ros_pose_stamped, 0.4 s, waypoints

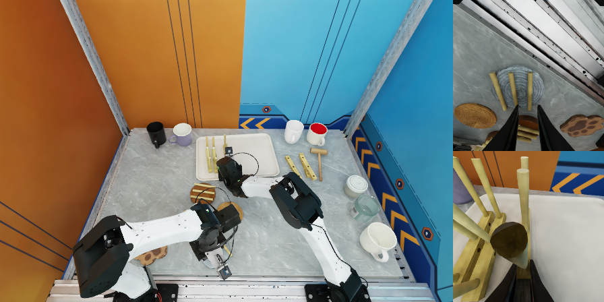R 512 43 18, 85 11 -51, 13 -99 1, 18. L 124 107 56, 0 0 -100, -55 84 0, 28. Camera -129 51 874, 65 0 -76, 0 -100 0
right_pose: {position: {x: 0.5118, y: 0.0435, z: 0.0177}, orientation: {x: -0.867, y: -0.057, z: -0.494, w: 0.029}}
right_gripper: {position: 0.0175}
left_pose: {position: {x: 0.1244, y: 0.1065, z: 0.0564}, orientation: {x: -0.285, y: 0.959, z: 0.001, w: 0.002}}
left_gripper: {position: 0.0282}

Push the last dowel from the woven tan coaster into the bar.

right_pose: {position: {x: 0.5103, y: 0.0424, z: 0.0079}, orientation: {x: -0.869, y: -0.058, z: -0.491, w: 0.028}}
right_gripper: {position: 0.0000}
left_pose: {position: {x: 0.1247, y: 0.1064, z: 0.0565}, orientation: {x: -0.285, y: 0.959, z: 0.001, w: 0.002}}
left_gripper: {position: 0.0284}
